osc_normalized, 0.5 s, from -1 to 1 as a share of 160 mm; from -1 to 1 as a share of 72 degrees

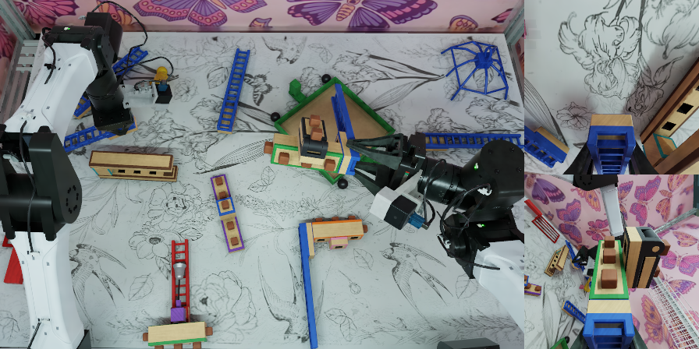R 290 -125 277, 32 95 1, 47 -17 86, 31. L 465 289 64, 0 5 -100, -96 -28 -2, 31. Camera 3 2 866, 40 0 -92, 0 -100 0

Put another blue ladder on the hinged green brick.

[-0.022, -0.018, -0.050, -0.007, -0.011, -0.007, 1.00, -0.178, -0.342, 0.576, -0.241, -0.283, -0.169, 1.00]
